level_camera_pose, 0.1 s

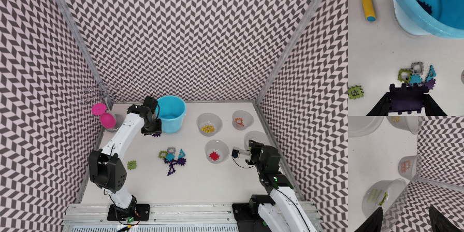R 392 736 381, 7 49 87, 2 -87 48, 63. L -106 701 455, 17 96 24, 98 -19 4, 48. Camera 892, -1 78 63, 100 1 0
R598684345507549587502413548063 L473675364517596524598481504048

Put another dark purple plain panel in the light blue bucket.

R598683345508547588503412547064 L479665380516590541597494475032
